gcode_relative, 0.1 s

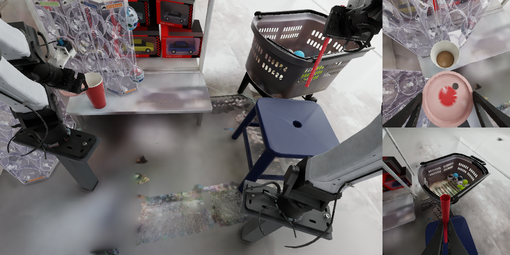R 425 -335 440, 82 2 -57, 4 -100 2, 9. L 202 404 193, 57 5 -82, 7 -100 -1, 90. Camera -229 -88 690, 61 10 -78, 27 -96 9

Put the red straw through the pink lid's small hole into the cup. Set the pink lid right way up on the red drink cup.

T1 G91 G1 X0.1 Y0.0 Z-1.0 A-0.1 B0.3 C0.0 S0.0
T2 G91 G1 X0.0 Y0.0 Z0.0 A0.0 B0.0 C0.0 S78.7
